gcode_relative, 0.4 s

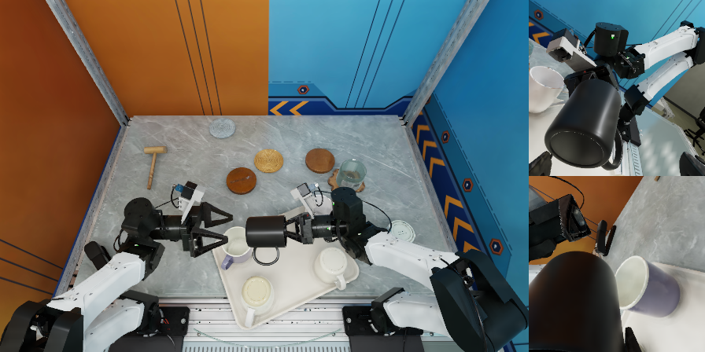R 203 -37 149, 5 97 -25, 55 -24 -80, 8. L 175 96 224, -1 -100 0, -82 1 57, 92. Camera -90 1 847, 55 0 -84, 0 -100 0

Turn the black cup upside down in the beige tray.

T1 G91 G1 X-5.5 Y-0.5 Z-4.8 A3.9 B1.2 C0.0 S0.0
T2 G91 G1 X-3.0 Y-8.2 Z-0.1 A-0.1 B-0.4 C-0.6 S92.9
